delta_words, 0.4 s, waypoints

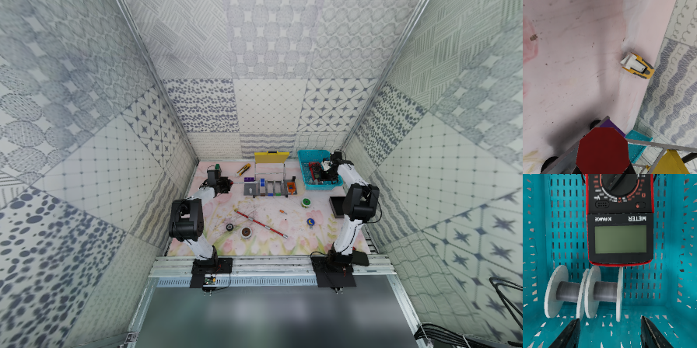R 415 779 596, -1 93 36, 100 0 1, 49. L -204 786 565, 33 67 67, -1 -71 71, 18. Camera 887, 0 77 63, 100 0 0

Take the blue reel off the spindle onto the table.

R left 20 up 61 near 25 tipaway 2 open 1 L close 14
